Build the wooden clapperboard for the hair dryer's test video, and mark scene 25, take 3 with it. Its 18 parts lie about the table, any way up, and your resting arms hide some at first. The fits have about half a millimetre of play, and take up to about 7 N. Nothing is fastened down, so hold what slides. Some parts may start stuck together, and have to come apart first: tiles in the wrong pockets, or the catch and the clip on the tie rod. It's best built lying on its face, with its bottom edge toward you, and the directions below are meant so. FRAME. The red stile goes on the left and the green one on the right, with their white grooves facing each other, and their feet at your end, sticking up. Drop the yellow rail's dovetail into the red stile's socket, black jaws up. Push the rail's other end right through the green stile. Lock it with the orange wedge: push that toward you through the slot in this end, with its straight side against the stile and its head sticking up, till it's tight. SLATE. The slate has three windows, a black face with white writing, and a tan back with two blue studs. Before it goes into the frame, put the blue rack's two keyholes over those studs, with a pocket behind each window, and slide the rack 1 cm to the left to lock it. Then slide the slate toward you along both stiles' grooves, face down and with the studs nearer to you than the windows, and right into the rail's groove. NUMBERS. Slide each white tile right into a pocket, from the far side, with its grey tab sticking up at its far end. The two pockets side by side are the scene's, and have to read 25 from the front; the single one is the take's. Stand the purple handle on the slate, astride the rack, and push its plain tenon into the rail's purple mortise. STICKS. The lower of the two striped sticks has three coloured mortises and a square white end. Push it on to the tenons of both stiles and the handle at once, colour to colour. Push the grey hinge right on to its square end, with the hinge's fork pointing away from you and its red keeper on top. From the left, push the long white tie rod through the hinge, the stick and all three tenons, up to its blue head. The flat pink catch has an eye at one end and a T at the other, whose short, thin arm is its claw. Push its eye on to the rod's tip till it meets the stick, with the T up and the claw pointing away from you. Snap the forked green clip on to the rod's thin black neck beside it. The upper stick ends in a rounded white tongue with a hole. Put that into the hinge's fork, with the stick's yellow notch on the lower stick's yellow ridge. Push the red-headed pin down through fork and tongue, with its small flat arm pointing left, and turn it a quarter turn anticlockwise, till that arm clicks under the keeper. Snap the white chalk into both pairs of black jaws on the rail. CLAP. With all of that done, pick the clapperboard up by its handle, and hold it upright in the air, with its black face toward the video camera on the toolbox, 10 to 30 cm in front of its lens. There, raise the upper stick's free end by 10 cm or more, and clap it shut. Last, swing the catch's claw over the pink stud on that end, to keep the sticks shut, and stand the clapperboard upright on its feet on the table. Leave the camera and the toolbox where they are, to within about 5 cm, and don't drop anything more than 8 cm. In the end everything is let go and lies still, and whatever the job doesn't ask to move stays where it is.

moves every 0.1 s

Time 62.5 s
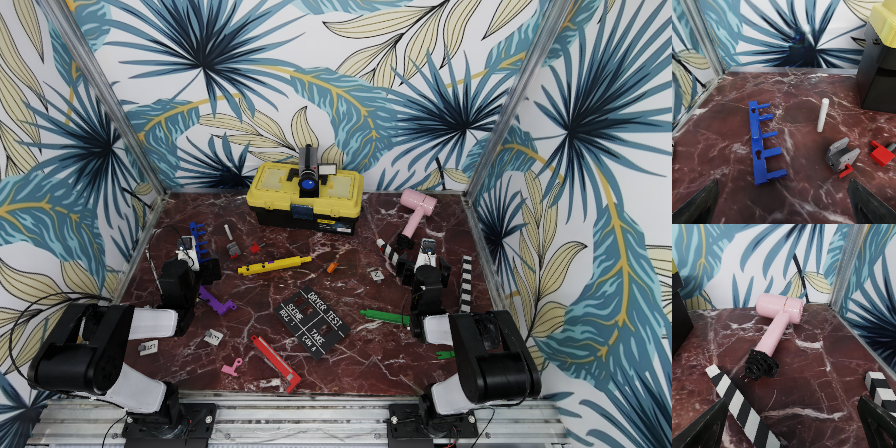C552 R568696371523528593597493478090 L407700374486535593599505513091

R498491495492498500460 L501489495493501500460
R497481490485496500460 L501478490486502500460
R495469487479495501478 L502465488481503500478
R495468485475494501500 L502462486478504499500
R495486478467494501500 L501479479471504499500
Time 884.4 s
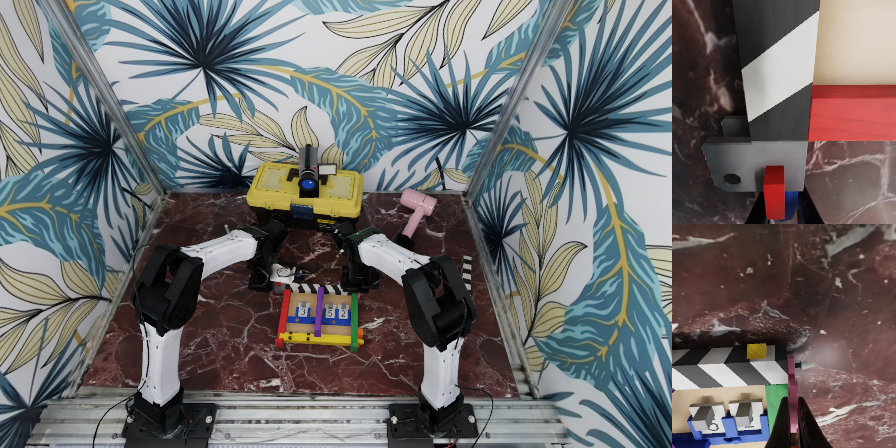C552 R523716352506600501600494494004 L455724359498600500495500400016

R495499501500500496497
R494500501
R493502501
R493504501
R493504501500501501497
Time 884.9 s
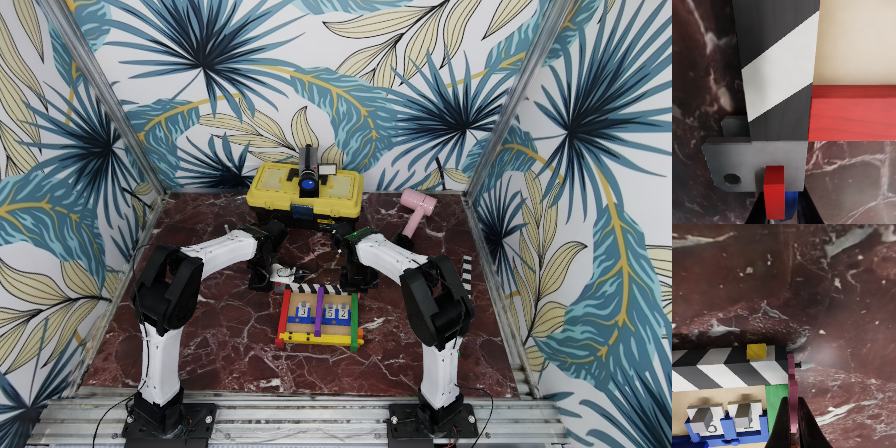C552 R523716352508600501600492495004 L455724359498600500495500400016

R492503501500501503497
R492503501500501504497
R492503501500500506497
R491503501500500507497
R491503501500500509497
R491503501500500507497
R491503501500500506497
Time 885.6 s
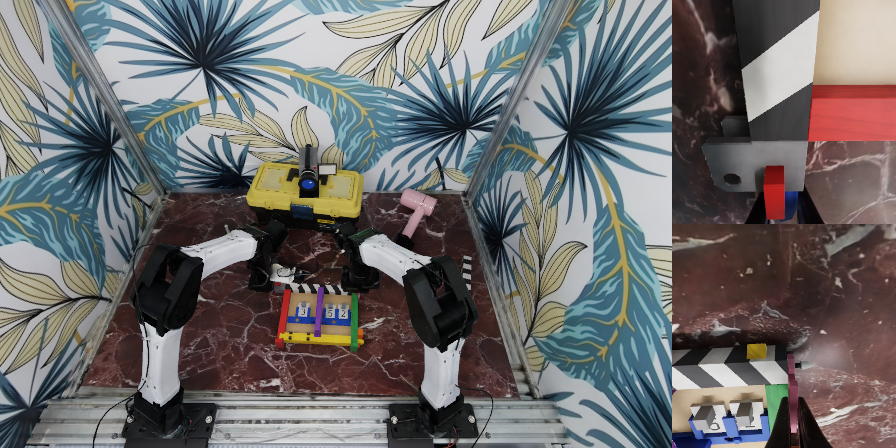C552 R523716352504600502600496493004 L455724359498600500495500400016

R491503501500499505497
R491503501500499505497
R491503501500499505497
R490503501500499504497
R490503501500499504497
R490503501500499504497
R490503501500499504497
R491503501500499504497
R490503501500499504497
R490503501500499504497
R490503501500499504497
R493502501500499504497 L499499500
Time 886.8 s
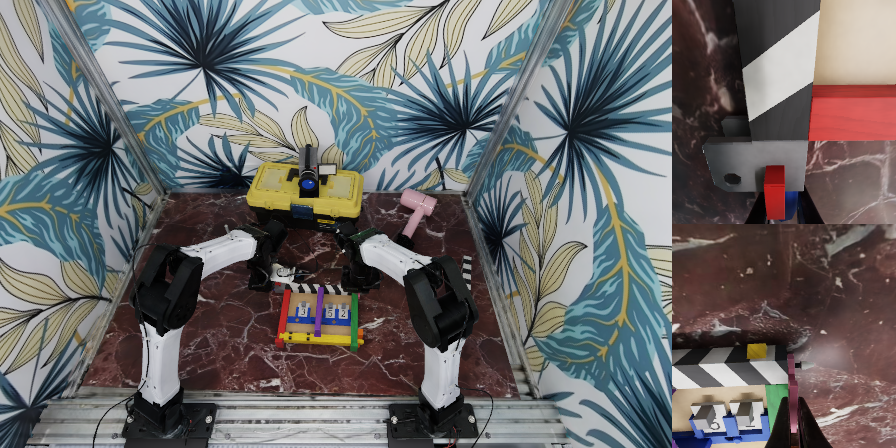C552 R523716352504600501600497493004 L455724359498600500495499400016

R496502501500499504497 L497499500
R499501500500499504497 L497499500
R502501500500499504497 L498499500
R501501500 L498499499
L497499500
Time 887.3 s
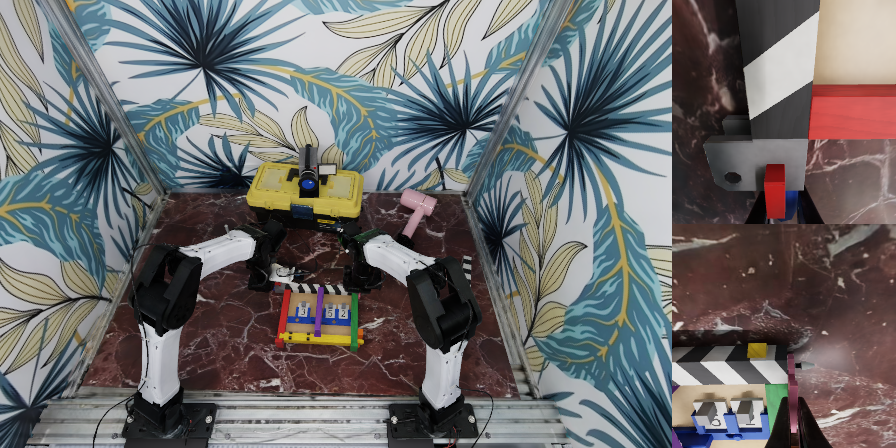C552 R523716352500600501600500494004 L455724359500600500495500400016

R501500500500500500540 L497499500
R501500500500500500540 L498499500
R503498500500500499526 L497499499
R506496498499501496500 L494499498499500504490
R507491497499501496500 L494499498499499504490
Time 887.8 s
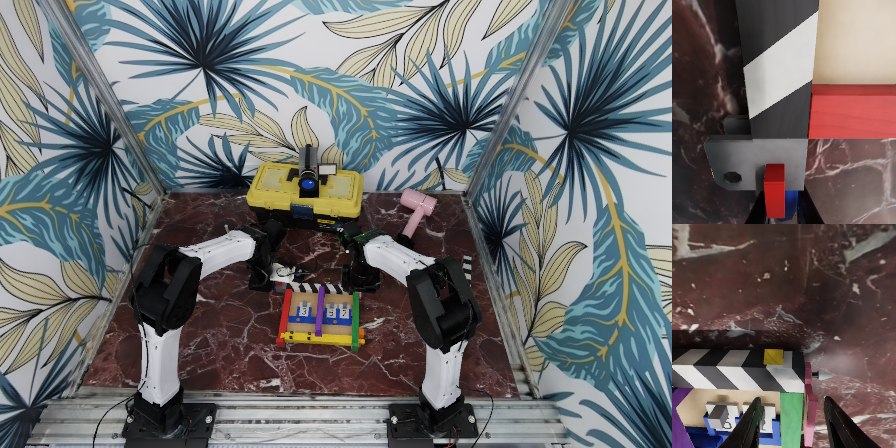C552 R521716353496600503600505495042 L456725359502600500494500400016

R508487497499501496500 L494499498499499504490
R507480497499501496500 L494499498499500504490
R507475499500501496500 L494499498499499504490
R506472500501501497500 L494499498499499503490
R507473499501501497500 L495499499500500503490
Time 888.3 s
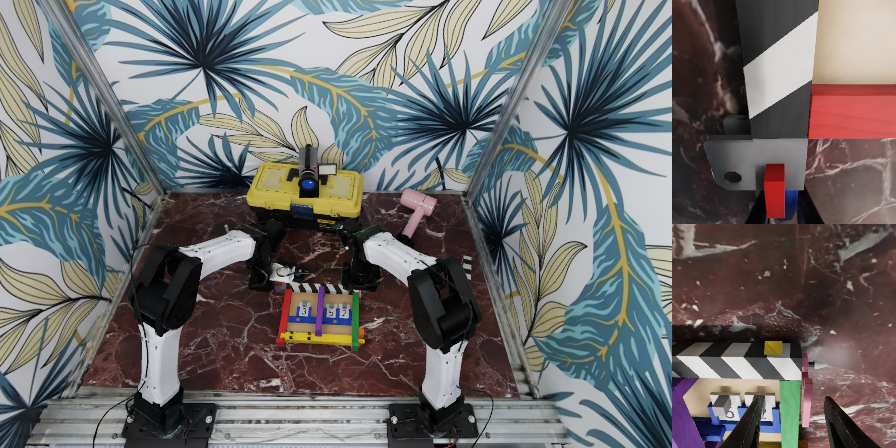C552 R522714352496600501600504495042 L456724359502600500495500400016

R507474498501501497500 L496499500
R507475498501501497500 L496499500
R507475499501501497500 L497499500
R507475498501501497500 L497499500
R507476499502501497500 L498500500
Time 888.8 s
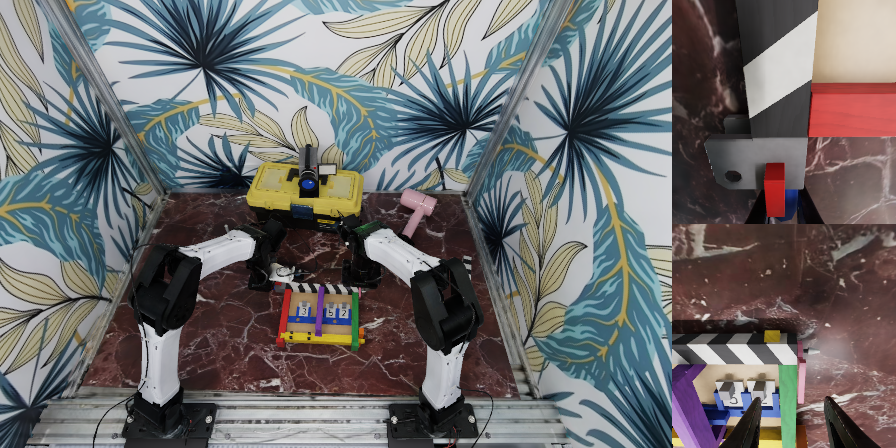C552 R522710352497600500600503495042 L456724359500600500495500400016

R507479499502501497500 L498500500
R507482499502501497500 L498500500
R506484499502501497500
R506484499502501497500
R506484500502501498500
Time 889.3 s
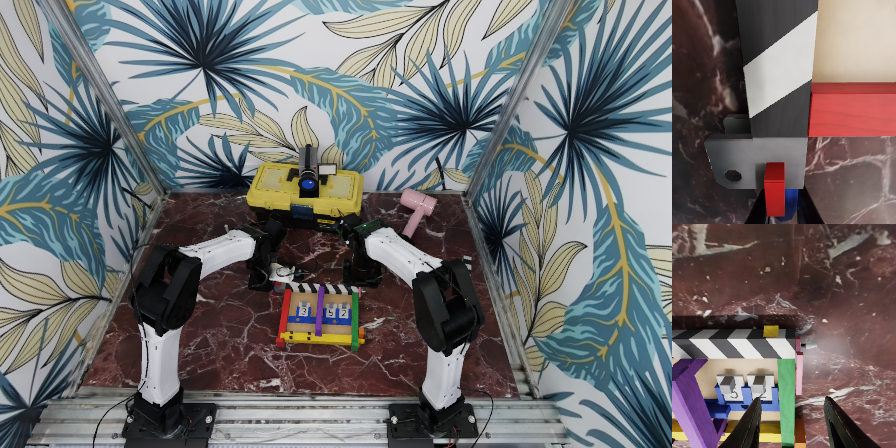C552 R522708352497600500600503495042 L456724359500600500495500400016

R505486500502501498500
R505491501502501498500
R505497500
R503501500
R502502500
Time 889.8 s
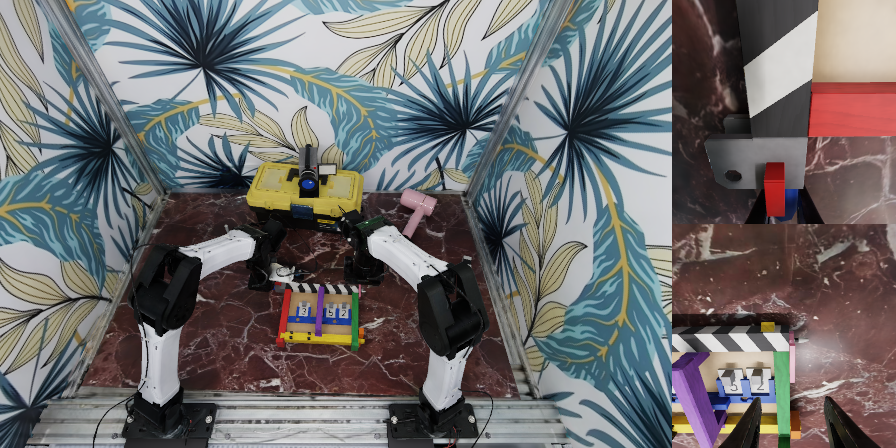C552 R523704352498600502600502495042 L456724359500600500495500400016

hold
hold
hold
hold
hold
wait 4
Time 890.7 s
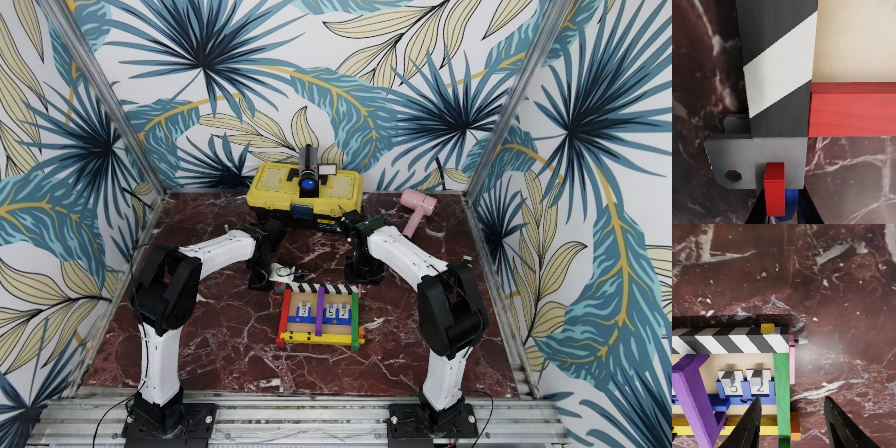C552 R523705352499600503600502494042 L456724359500600500495500400016

hold
hold
hold
hold
R514501496499506500500 L500499499
R528502493499511500500 L500498500
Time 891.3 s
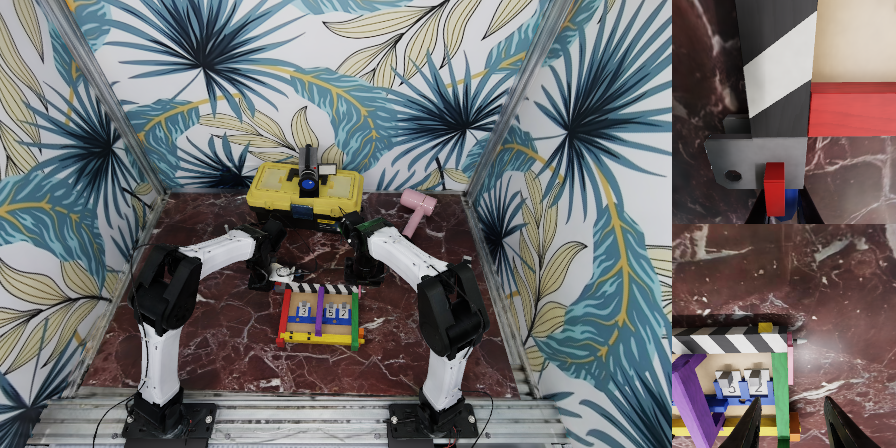C552 R525706351499600502600501492042 L456724359500600500495500400016

R537501490499515500500 L500498500
R540498491500517500500 L499498500
R538497491501518501500
R534499491501516501500
R535500488501517501500
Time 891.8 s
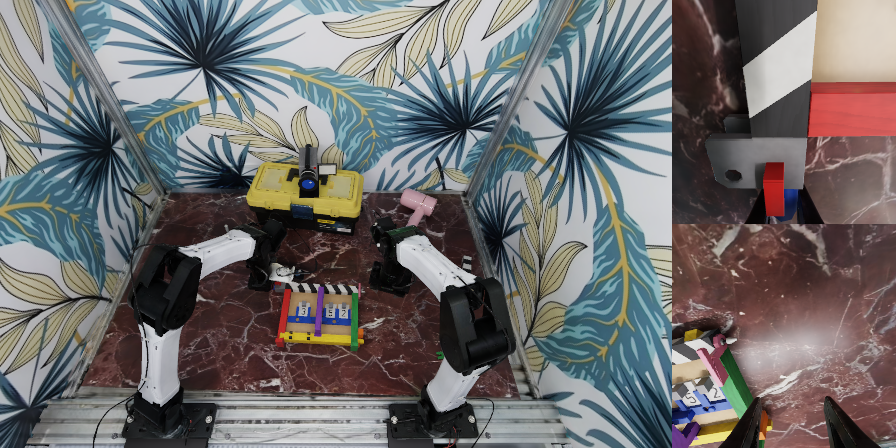C552 R542706346500600501595500469042 L455724359500600500494500400016

R535501487501518501500
R530501488500516501500
R531500489500518501500 L500499499500499500539
R533501489500519501500 L500499499500499500539
R525501490500515501500 L501499500500498499527
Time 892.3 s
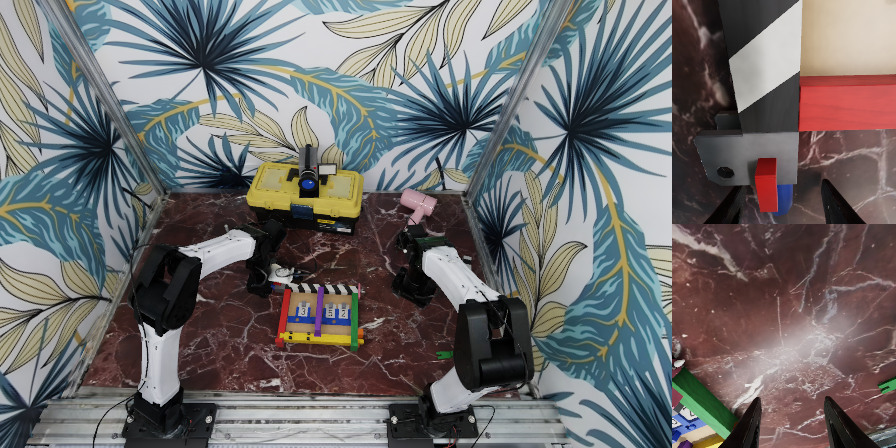C552 R557706340501600501584500447042 L455724358498600499493499400053

R527501491500517501500 L503497503501498498500
R528501492500519501500 L503496503502498498500
R533502488500523501500 L504491503502498498500
R536502484500525501500 L503488503501498498500
R532501480500525501500 L503482502
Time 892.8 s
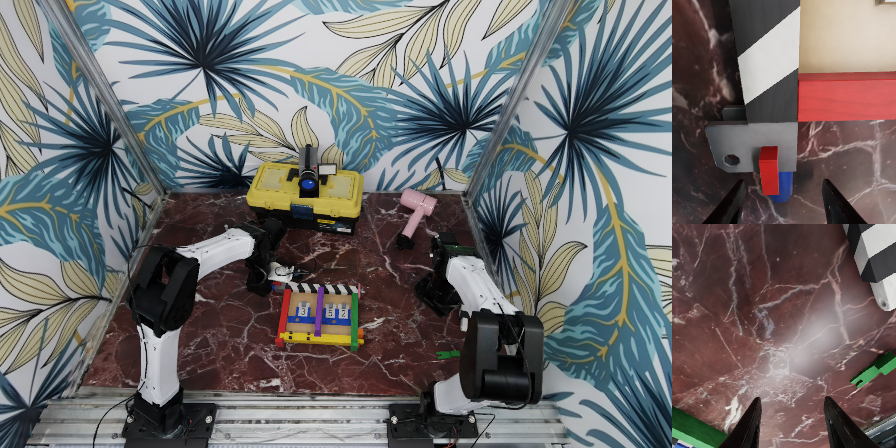C552 R570707335501600500566500425042 L455721359499600500493500400054

R530501478500525501500 L503479502
R527502474500525501500 L503476500
R525502471500525502500 L502475499
R522502468499524502500 L501483498
R520502468499524502500 L501492497
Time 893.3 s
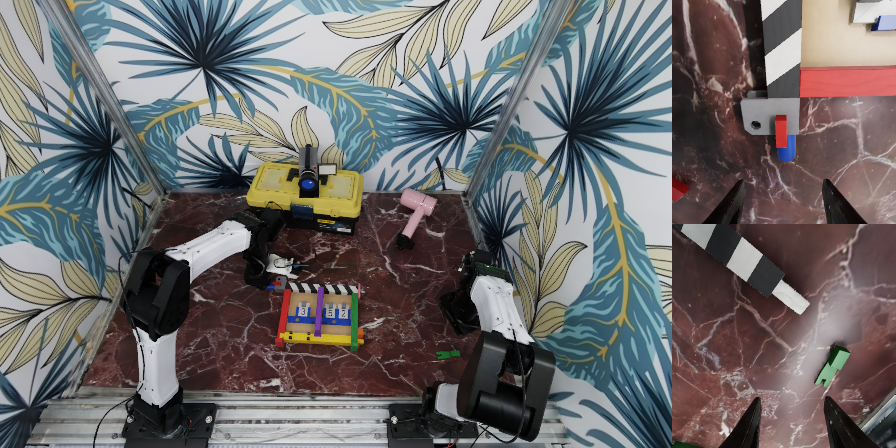C552 R582708323502600501536501407042 L455713360499600501493501400054

R515503466499524502500 L501499497
R512504465498523502500 L502502499
R506502474498517502500 L502502500
R502509483498511503500 L503501501
R499515489498507503500 L503502501
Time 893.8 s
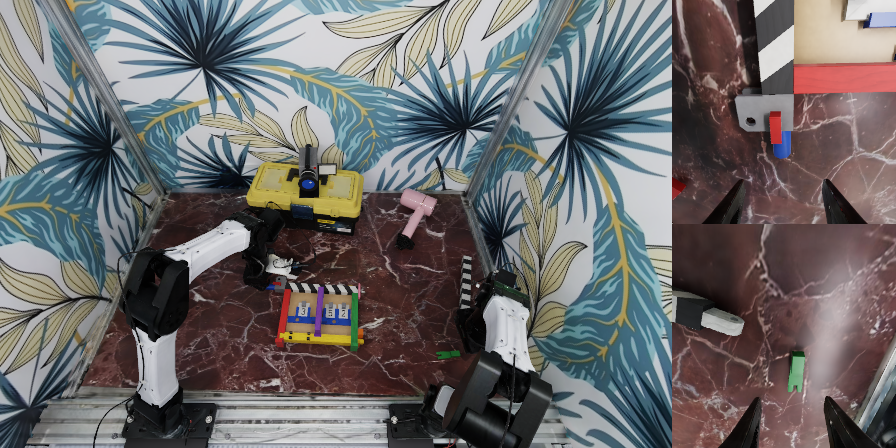C552 R587709313502600500511500401042 L455712359499600500493500400054

R499519491499505502500 L503502501
R501513496500504501500 L503501501
R501510501 L502501501
R501509504 L502501501
R500511502 L501501501
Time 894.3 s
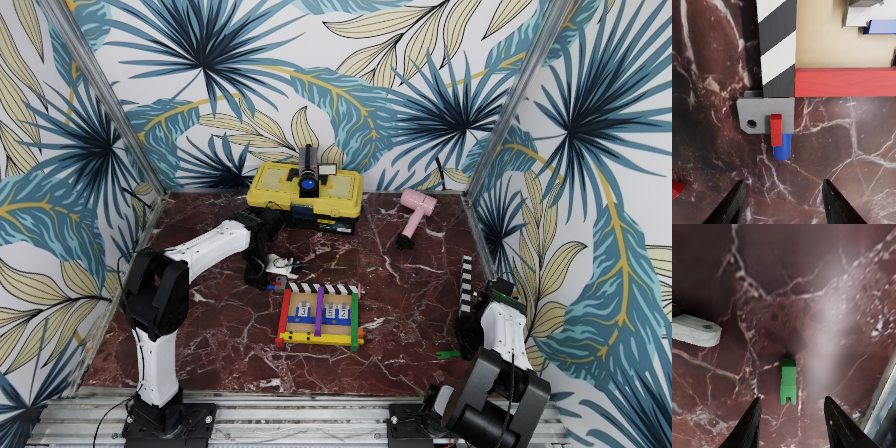C552 R587714311501600500507500400042 L455712359500600500494500400054

R500511502
R500512502
R500512501
R499510501
R499506501
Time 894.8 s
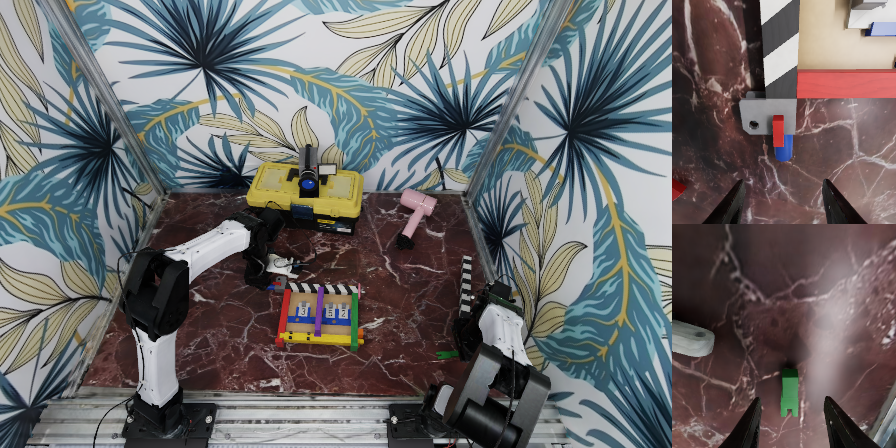C552 R587717311502600501507500400042 L455712359500600500494500400054

R499504501
R499504500
R498504499
R498504499498500503500
R498503499
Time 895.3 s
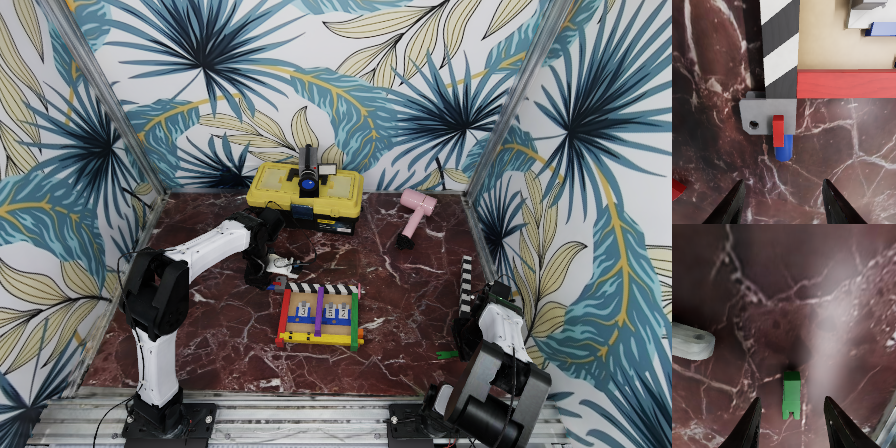C552 R587718311501600500507500400042 L455712359500600500494500400054

R498501499
hold
hold
hold
R498503500
R496507500500501499500
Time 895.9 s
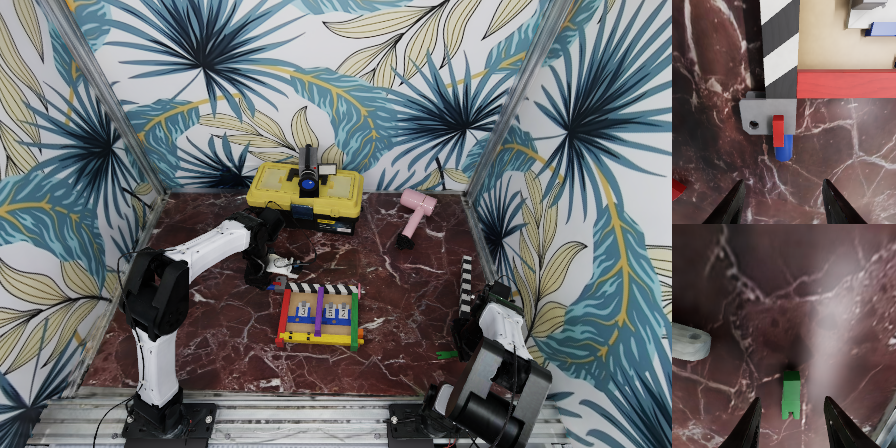C552 R587719311500600500507500400042 L455712359500600500494500400054

R495510499
R496512499
R498510502
R500510503
R501511503
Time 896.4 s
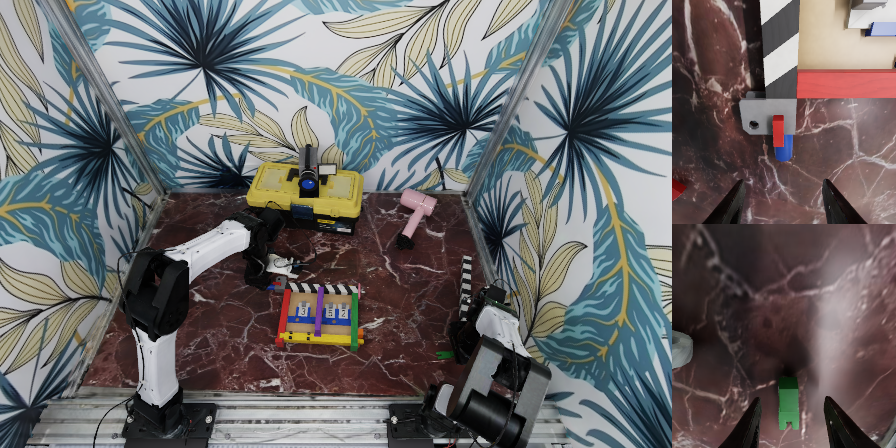C552 R586722310499600499505499400042 L455712359500600500494500400054

R501511502
R501508502
R501504502
R501502502
R500502501
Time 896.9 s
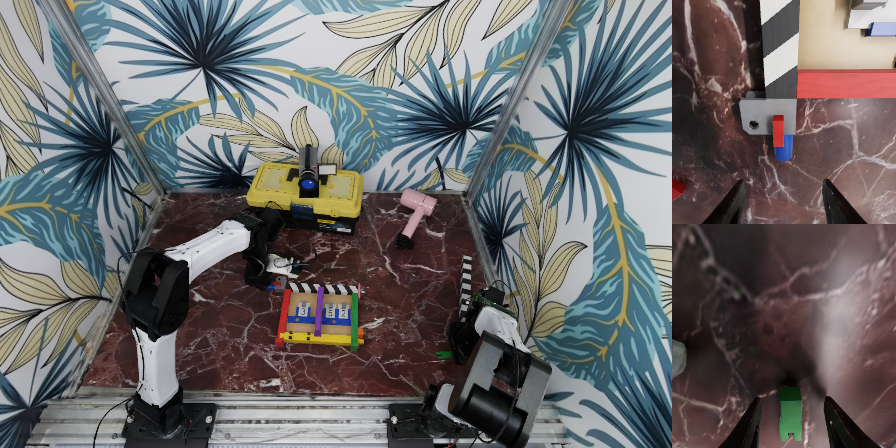C552 R586724311500600500505500400042 L455712359500600500494500400054

R500502501
R500502501
R499502500500499499463
R499502499499499500463
R500501499499500500482
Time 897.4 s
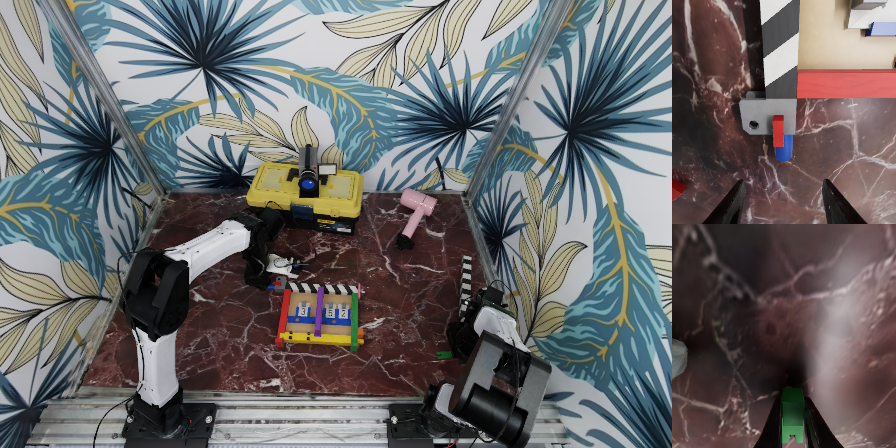C552 R586724311500600500506500400013 L455712359500600500494500400054

R501500499500500500494
R501500499500500500494
R501500499500500500494
R500500499
R500500499
R501500499
R500500499
R500488499 L486497498501493499500
R500475500 L471494496502486498500
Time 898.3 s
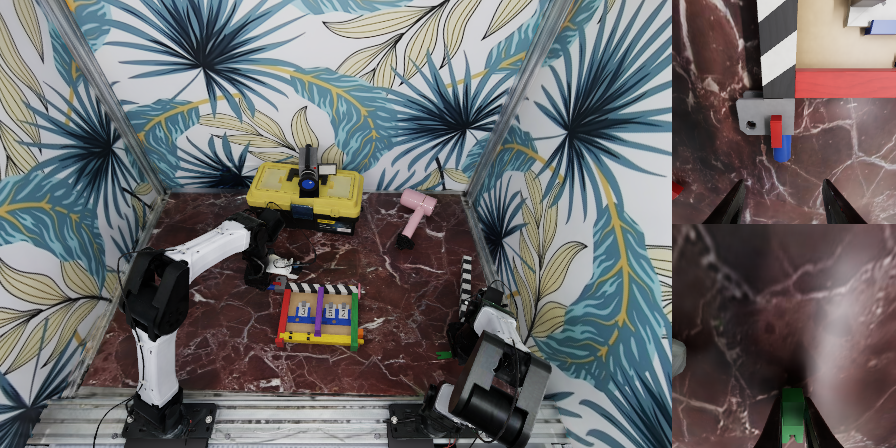C552 R585724311499600499506499400013 L454714358500600499496499400054

R500471500 L469491495503485497500
R499462508501498499490 L467482500506482495500
R495458510500497500490 L470478502508481494500
R494460510499497500490 L474481500507483494500
R488468519499494500490 L474483498506483494500
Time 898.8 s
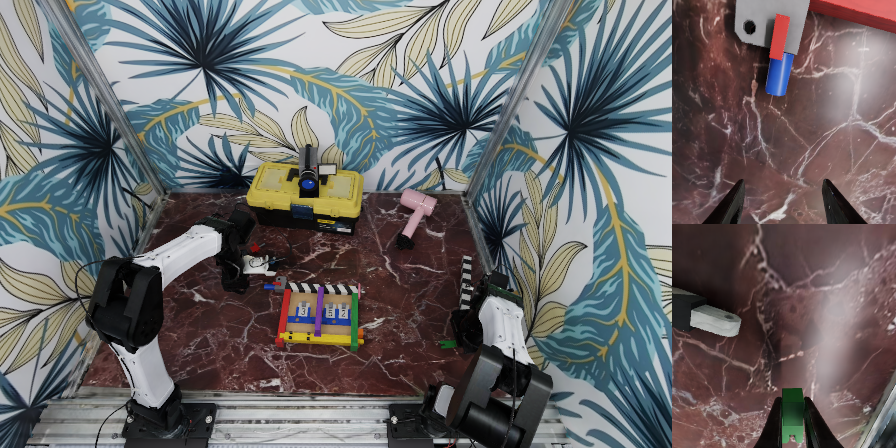C552 R585711315500600501509501400013 L439711355502600501518501402054

R482478525498492500490 L476484498506483494500
R478484532498491501490 L475484497506483494500
R486489524499495501490 L483486500505487495500
R484489524500496500490 L483486499505487495500
R479489526500494500490 L482487497505486495500
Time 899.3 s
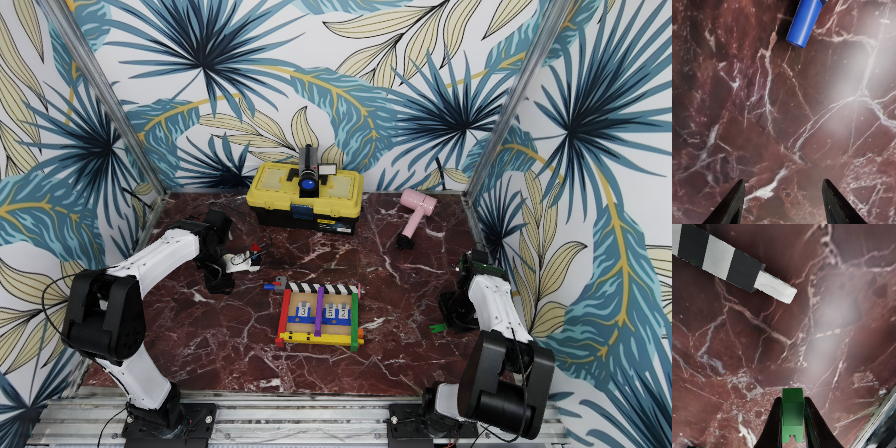C552 R578708325500600499522499402013 L430708353505600504535502406054

R471489534500491500490 L477486494506483495500
R480491526501495500490 L483486497506487496500
R476491519501495500490 L485485498506487496500
R470491515501494500490 L484486497506486495500
R460490518501491500490 L478486494506483495500
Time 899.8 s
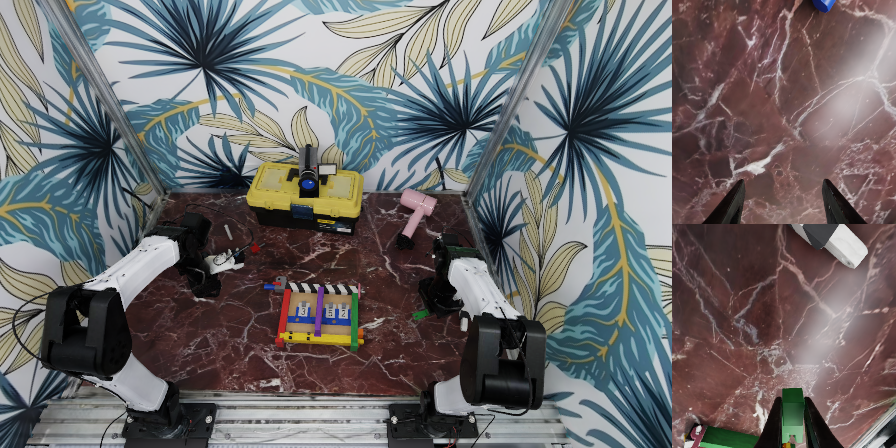C552 R567706334499600499535499406013 L421705350507599508551503414054

R472492514501494500490 L483487497506487496500
R472492507500495500490 L485486497506487496500
R468492502500494500490 L485488496506486496500
R457492500500491500490 L480487493506484496500
R468493501500494500490 L485488496506487496500
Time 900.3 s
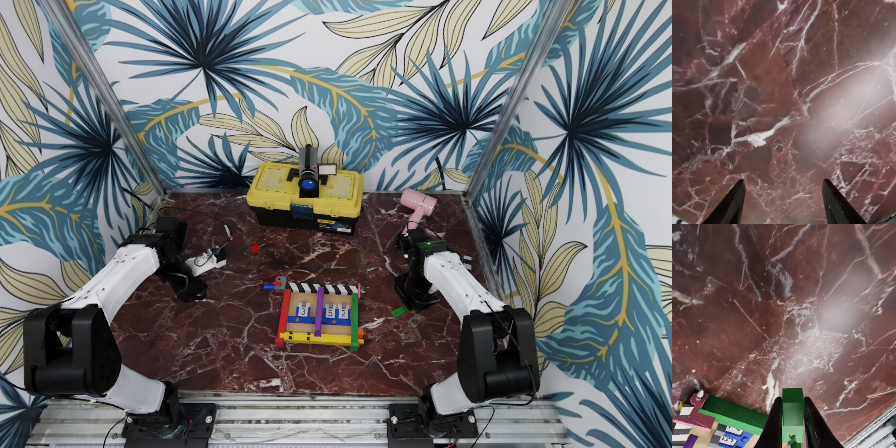C552 R552705336499600499548499412013 L413702347508599513565505425054

R469493501500495500490 L486487497506487496500
R467493501500495500490 L485488495505486496500
R457493501500492500490 L481487493506484496500
R468493501501495500490 L486488495505487497500
R469494505501496500490 L487488494505487497500
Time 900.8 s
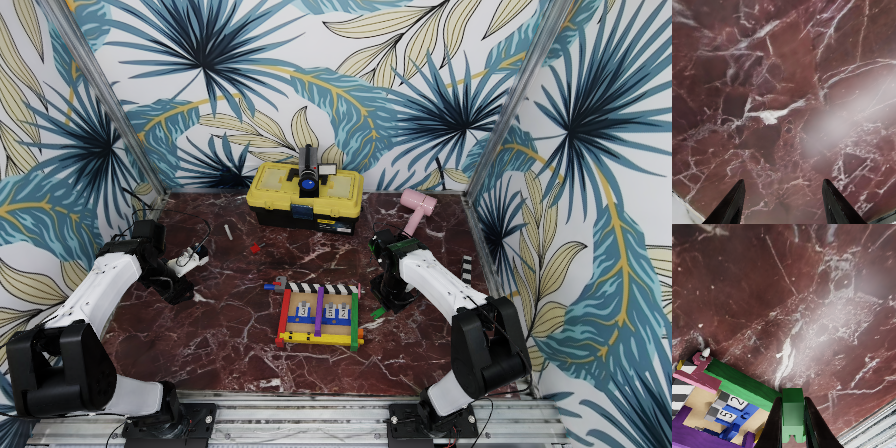C552 R539705335500600499557499418013 L406699344507598518577506437054

R467494508501496500490 L487488493505487496500
R457494511501494500490 L482488491505484496500
R467495509501496500490 L487489493505487497500
R469495508500497500490 L488489494505487497500
R466495507500497500490 L487489493505487496500
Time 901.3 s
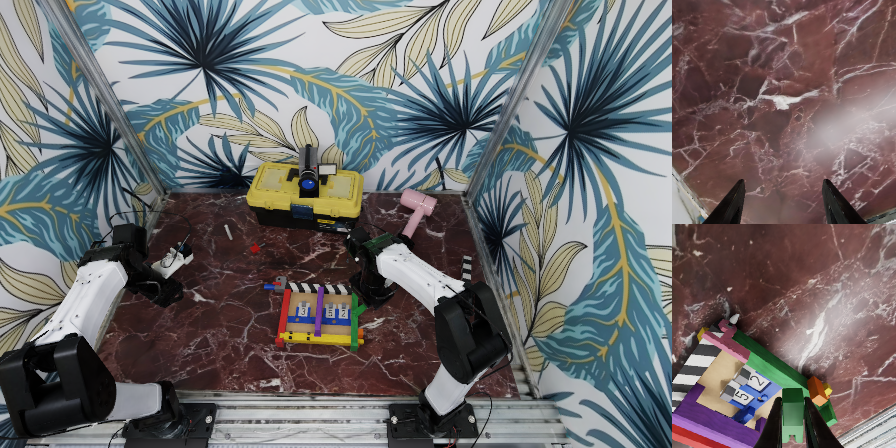C552 R526705338500600499564499423013 L400696342507597523587506450054

R457495508500495500490 L483488491506484496500
R467496505500496500490 L488489494505488497500
R469496502500497500490 L489489494505488497500
R467495501500497500490 L487489494505486497500
R457495501500495500490 L483487492506483497500
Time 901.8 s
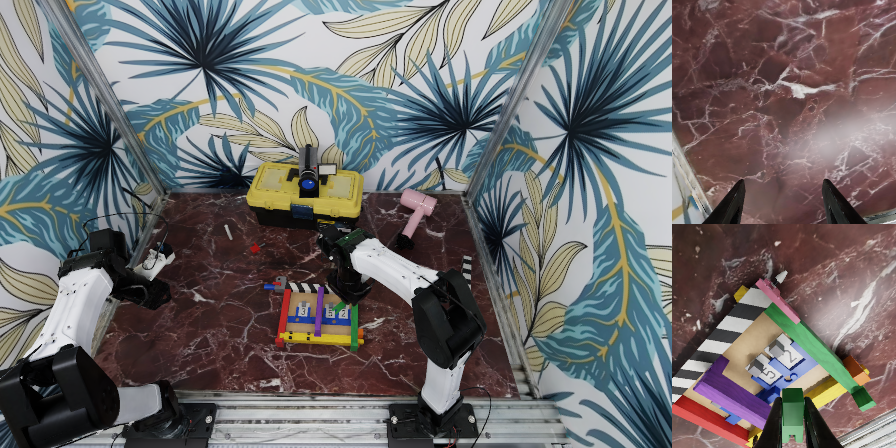C552 R511705340499600499570500428013 L393693339505596527594505466054

R466496501500496500490 L488489494506487498500
R468497497500497499490 L489489495506488497500
R467497495499497499490 L487490495506487497500
R458497494500496499490 L482488494506484497500
R468497495500497499490 L488489496505488498500
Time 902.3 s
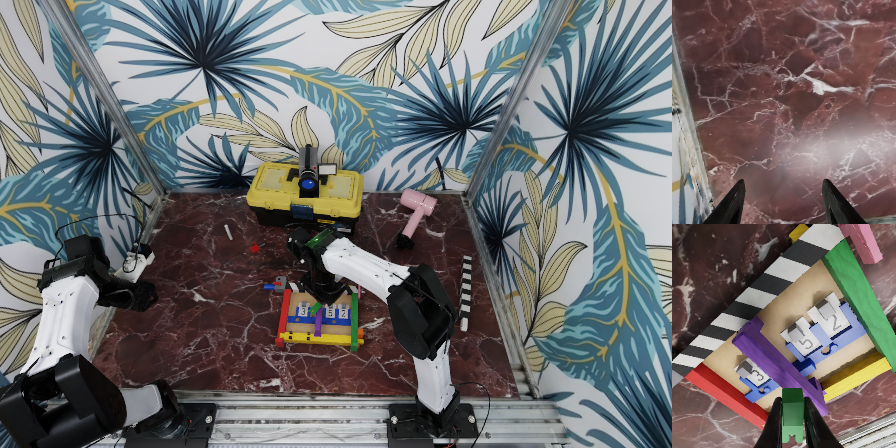C552 R496705340498600500575501434013 L386691336502595532599504484054

R470498493499497499490 L488488496506488498500
R470498491499497499490 L486487496507487498500
R460498490499496499490 L481484495508484498500
R469499490499497499490 L486486498507488499500
R470499488499497499490 L486486499507488499500
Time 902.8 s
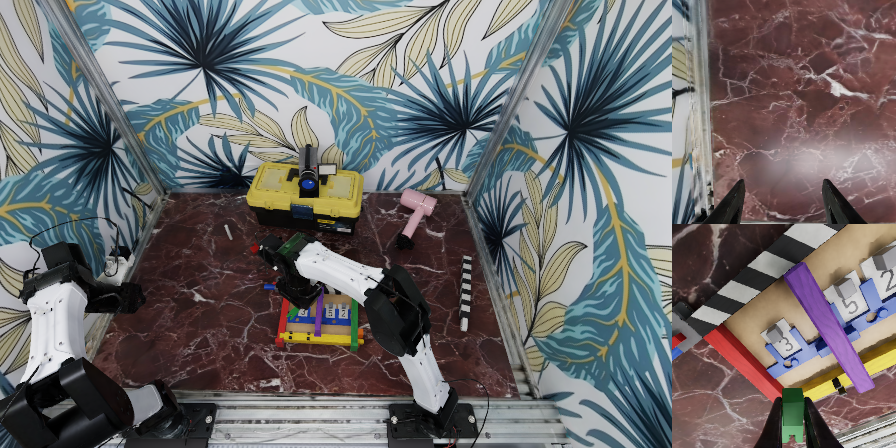C552 R482706337498600499579501439013 L381689333499594535600501500054

R471499486499497498490 L484484499508487499500
R462499484499496499490 L479481498509484499500
R471500485499497499490 L484482500508488500500
R473503483499497498490 L490483504507493501500
R473504483499497497490 L495484506506497502500
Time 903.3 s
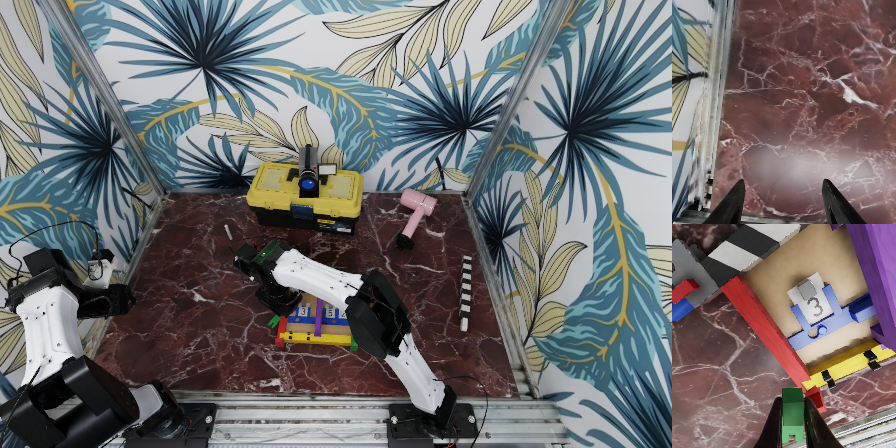C552 R469706333498600499583501444013 L376688331497593537599498513054

R464504482500496498490 L496485506506498502500
R473504483499497498490 L496486506506498503500
R485513486499498497490 L496486506506498503500
R494518492 L496488505505499503500
R494522495 L497491505504499502500
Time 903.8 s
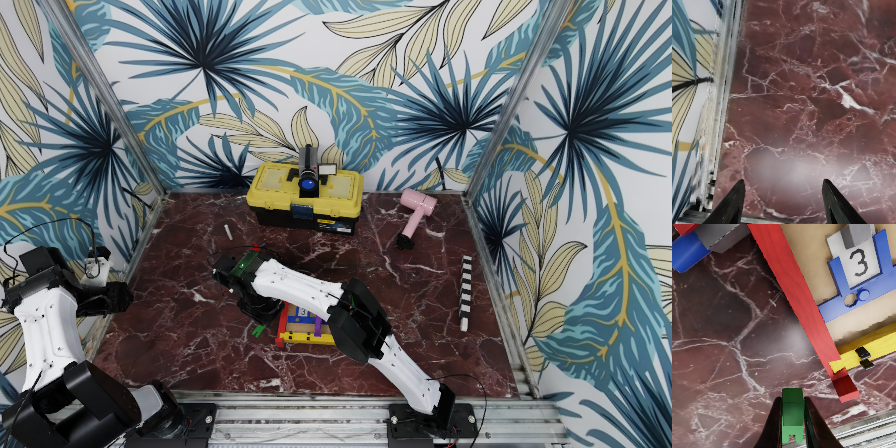C552 R460710328498600499585501447013 L376685331495592540599499515054

R492524495 L497496504
R492522494 L498499502
R493519496 L499499502
R495516498 L499500501
R497514498
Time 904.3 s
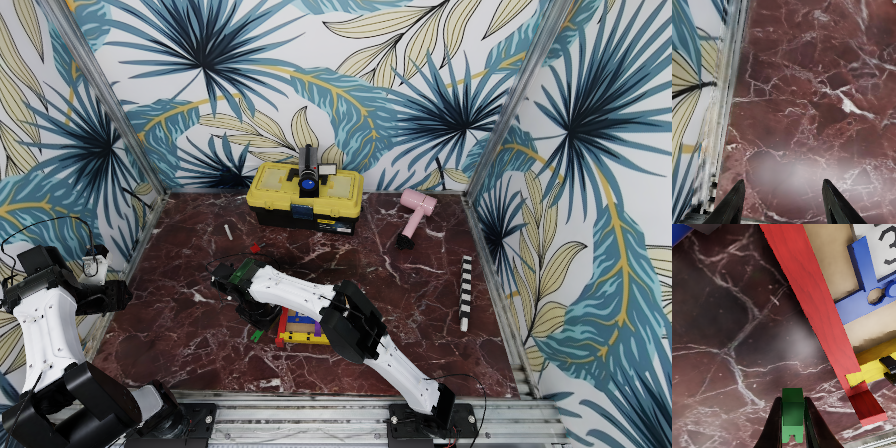C552 R458716327499600498585500447013 L375684332494591541599499515054

R498515498
R498515498
R498515498
R498512498
R498509498
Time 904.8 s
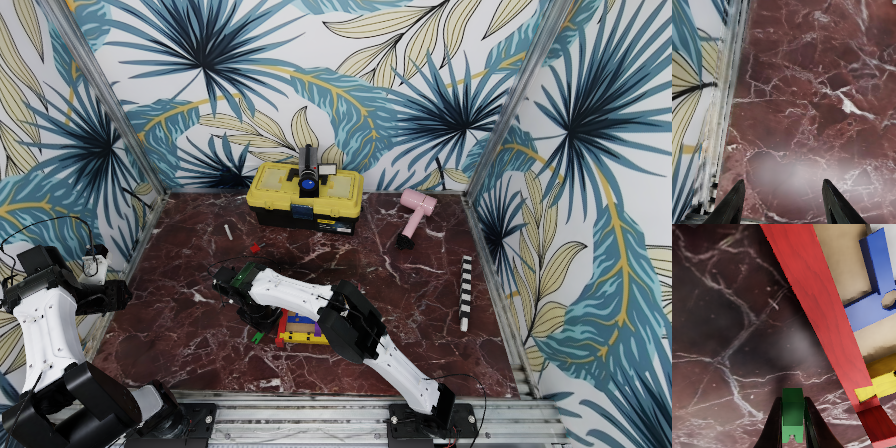C552 R458719327499600499585500447013 L375684332494591542599500515054

R498507498
R499506498
R499506498
R500506498
R500505498
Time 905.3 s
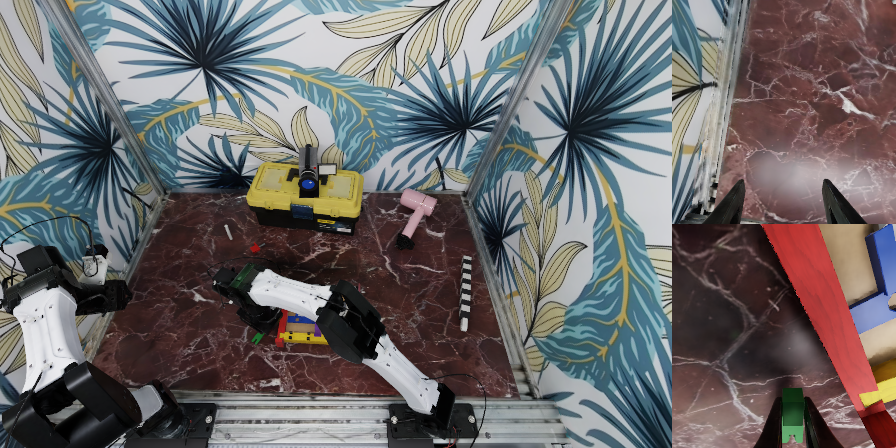C552 R458721327499600498585500447013 L375684332494591542599500515054

R499502498
hold
hold
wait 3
R500503501500499501490
R500508501
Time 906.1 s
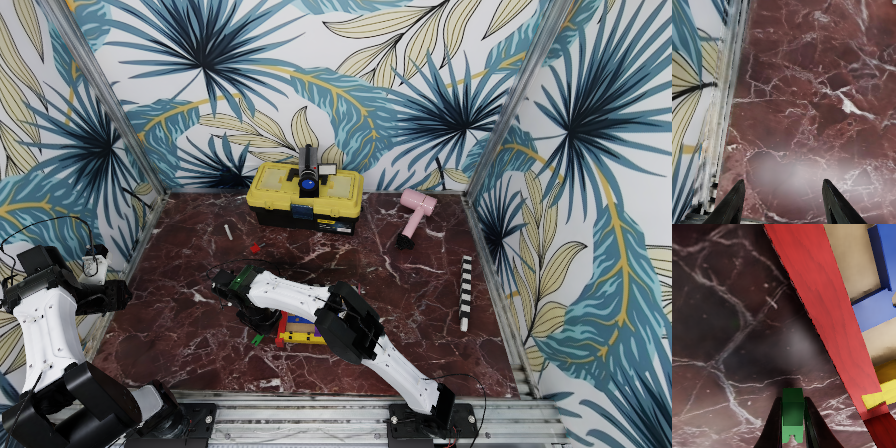C552 R458721327500600499585500447013 L375684332494591542599500515054

R500510500
R501511500
R500507500
R500505500
R501505500
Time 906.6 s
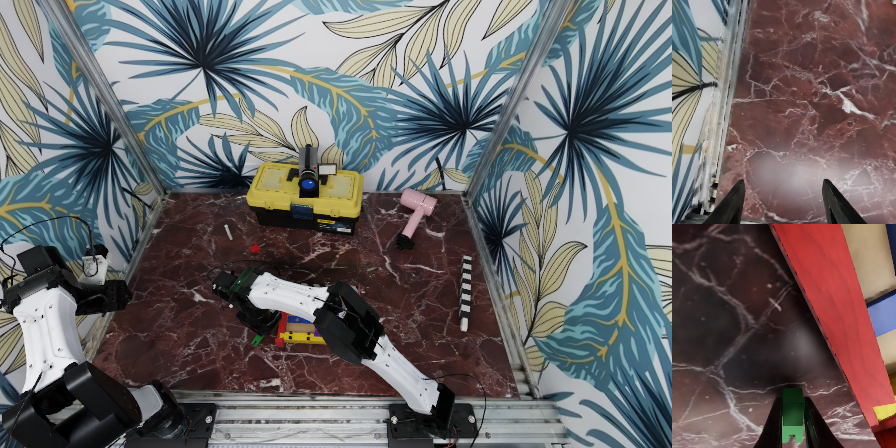C552 R457723327499600499585501447013 L375684332494591542599500515054

R502505499
R503504499499499499517
R503504499499499499517
R502502499499499499514
R502500499
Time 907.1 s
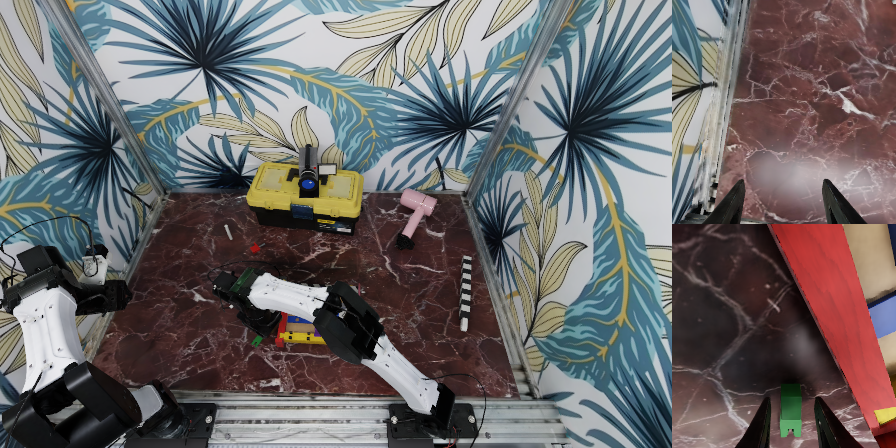C552 R457724327499600499585500447028 L375684332494591542599500515054

R502495500 L514505503499503500485
R502490500 L528509507498507499485
R502486500 L538512509498508499492
R501479500 L540514508498508499500
R500473501 L538514507498506500500
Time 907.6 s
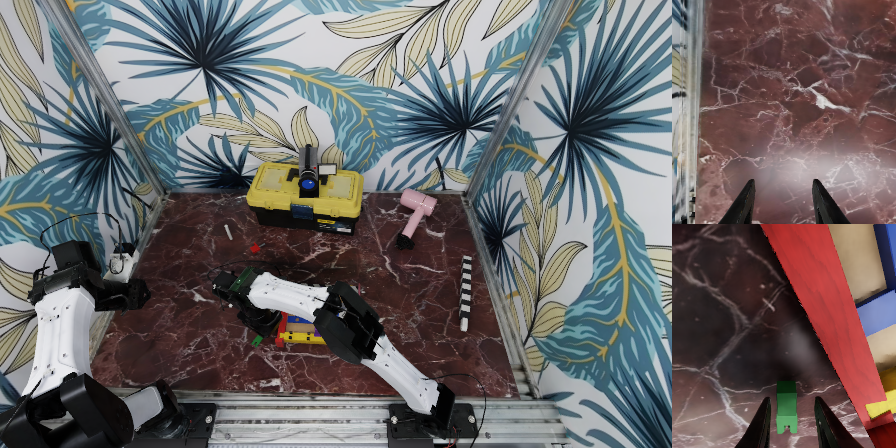C552 R458722327500600499585499447029 L388688335501592540600498502040

R500470501 L536513508498505500500
R505470502500498501500 L536513507499505501500
R510470503 L535513507499505501500
R513468505500497501500 L535513506499505501500
R522464510501495504500 L535513504500505501500
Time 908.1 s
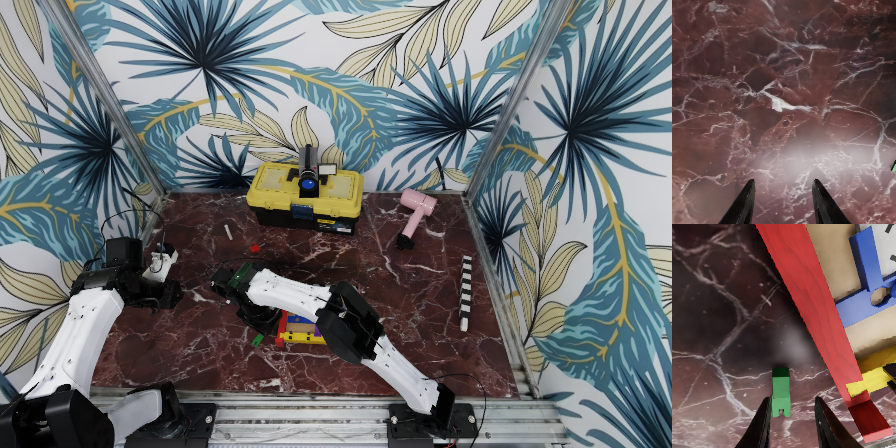C552 R460718326503600497586496450029 L405692338507593537599498487040

R531460515502493506500 L536514502500505501500
R537459519502492508500 L535515500500504501500
R533460521503491510500 L535513498500504501500
R530465519504490510500 L535513496501504501500
R529469515503489510500 L535513494501504502500
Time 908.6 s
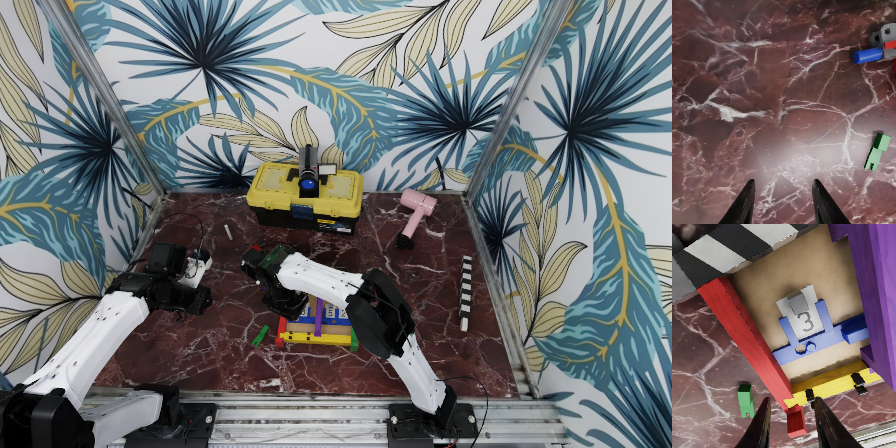C552 R476710333501600498589498455029 L423698337512593533596497473040

R529469514503489510500 L534513491501505501500
R529467514504488510500 L533512490502505501500
R529466513504488510500 L532512489502504501500
R531466513505488510500 L532512485503505501500
R532467511505488510500 L531512484503505501500
